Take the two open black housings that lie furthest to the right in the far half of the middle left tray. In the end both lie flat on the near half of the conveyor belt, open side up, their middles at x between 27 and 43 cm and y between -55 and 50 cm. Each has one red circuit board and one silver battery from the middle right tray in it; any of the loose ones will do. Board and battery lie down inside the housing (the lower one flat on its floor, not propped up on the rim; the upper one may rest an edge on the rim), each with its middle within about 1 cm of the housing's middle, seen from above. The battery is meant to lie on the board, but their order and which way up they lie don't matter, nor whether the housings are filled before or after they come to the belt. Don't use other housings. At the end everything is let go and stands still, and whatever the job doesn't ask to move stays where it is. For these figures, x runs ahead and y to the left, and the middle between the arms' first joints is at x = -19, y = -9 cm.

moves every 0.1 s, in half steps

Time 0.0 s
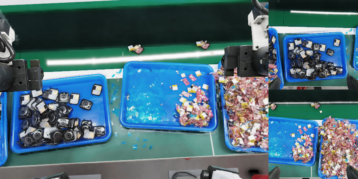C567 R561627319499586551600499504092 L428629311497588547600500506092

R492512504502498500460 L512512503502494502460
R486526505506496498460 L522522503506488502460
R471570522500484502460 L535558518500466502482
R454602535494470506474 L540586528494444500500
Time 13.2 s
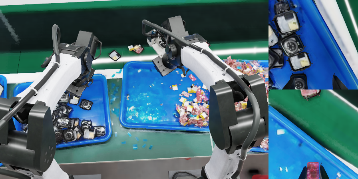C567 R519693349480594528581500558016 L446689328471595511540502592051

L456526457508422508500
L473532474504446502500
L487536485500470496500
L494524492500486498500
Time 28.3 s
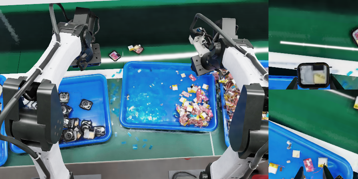C567 R551692348481593532592506538025 L454688352493597522599505510043

R545522487504500504500 L531488556500588506490
R519526489502500500500 L531492556502590506490
R502526492498500496500 L531496556502590506490
R496516494 L525508550504588506490
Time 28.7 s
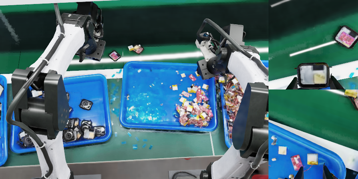C567 R555695347481593533593506537025 L457689359498597522596508474043

R498506496 L523516545506586504490
L517528525502562498490
L511534511498542492490
L510520503498524492490
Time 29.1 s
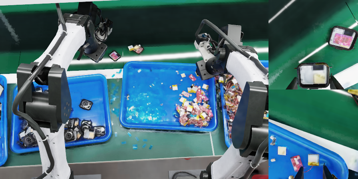C567 R555697346483593532593505537025 L459695363505598521583508445043

L508512498500516494490
L510506499500510496490
R500496502 L510502499500508496490
R500494502 L508498500500506496490
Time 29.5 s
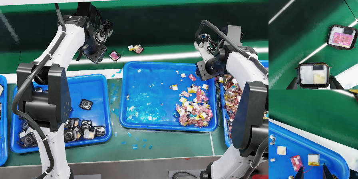C567 R555697346483593531593505537025 L459696363506598520581507442043

R500494502 L508498500500506496490
R500494502 L508498500500506496490
R500494502 L508498500500506496490
R500494502 L508498500500506496490
R500494502 L508498502500506496490
R500494502 L508498500500506496490
R500494502 L506498502
R500496502 L504498502
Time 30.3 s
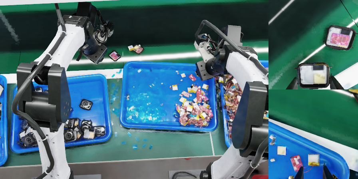C567 R555697346483593531593505537025 L460696363507598520580506441043

R500496500 L504498502
R500496500
R500496500
R500496500
R500496502
R500496500
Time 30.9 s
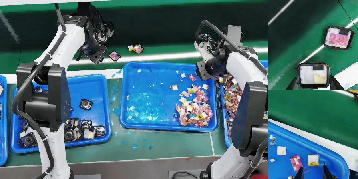C567 R555697346483593532593505537025 L460696363508598520580506440043

R500496500
R500496500
R500506500502496496500 L500508502500502498490
R500516502504492492500 L500516502500506496490
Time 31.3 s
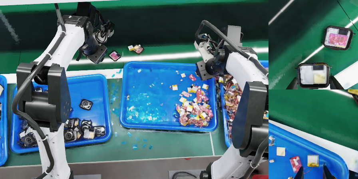C567 R555697347483593533593504537025 L460696363509597520579505439043

R500526500501496490500 L500528502498510494490
R500532496498500492500 L502538498496512492490
R500538492492502494500 L502540494496510492490
R501546486486502497500 L505536490496508492490
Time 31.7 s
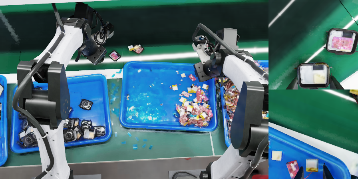C567 R555700347486593534593500538025 L460700364514597520577502436043

R501554484484500499500 L505526488496504494490
R499558482482500501500 L503520490496502496490
R499550484484500501486 L503516490496502498514
R499554482484500501486 L501514490496502500508
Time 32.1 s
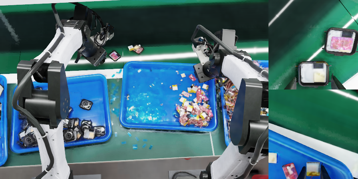C567 R555702347488594533593499537019 L460702364516597520576501435047

R497532486488500501492 L500506492
R496512492494500502493 L500498494500500500500
R496490498502500502493 L502478500504500498500
R498468504508500500490 L502458504510500499500
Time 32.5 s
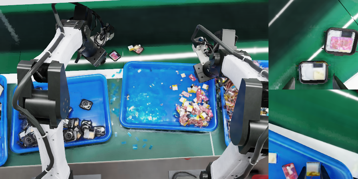C567 R555702347488594533593499537018 L460702364516597520575501434051

R498450506514500501490 L502444506512500499500
R497436512518498499504 L502430508516500499500
R487424513514498501490 L504400508518492499500
R477418517508496502482 L508378508518484501500
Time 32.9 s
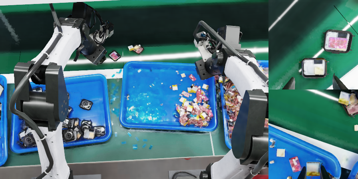C567 R555694348489591539593496537018 L460698365517596522576502434051

R432444530502492504482 L471392474514462501500
R391466548502488506482 L433414446514442501500
R359490544496488506490 L411446411508430500500
R356508537490490507490 L396472402506422500500
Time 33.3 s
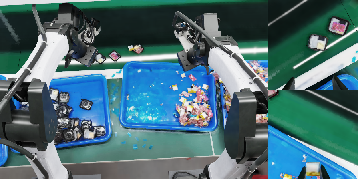C567 R535686353481591538588499547018 L452686355512595530589503455051

R360512538490494505490 L398488398506422500509
R363506542492494506490 L404490398506424500509
R361504542494494506490 L413486409508430502505
R359506542494494506490 L423486419508436502500
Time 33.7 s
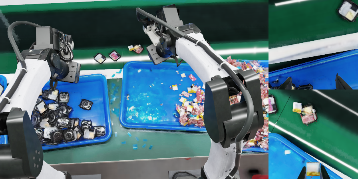C567 R513687358476591533585503553018 L439686340502594533599502486060

R358506538492494508490 L436488434508446502500
R356508535489492509490 L445492445506454502500
R368510532492492508490 L468510466502474500500
R382512531494492506490 L487528481498490496500
